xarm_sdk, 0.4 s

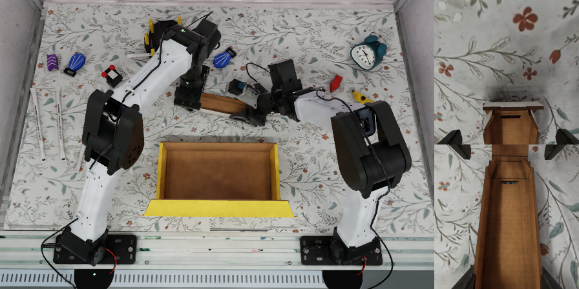R 383 -46 14, 15 75 -65, 98 -20 0, 51. L 405 71 45, 0 0 -100, 98 -21 0, 77. Camera -6 11 867, 31 -1 -95, 1 -100 1
right.set_servo_cartesian([382.8, -46.3, 14.1, -179.6, -49.5, 78.0])
right.set_gripper_position(476)
left.set_servo_cartesian([404.7, 71.0, 44.9, 179.8, 0.1, 77.7])
left.set_gripper_position(716)

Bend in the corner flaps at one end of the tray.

right.set_servo_cartesian([382.8, -46.4, 14.3, -179.5, -49.5, 77.8])
right.set_gripper_position(442)
left.set_servo_cartesian([407.7, 72.3, 27.4, 180.3, -1.1, 77.9])
left.set_gripper_position(721)
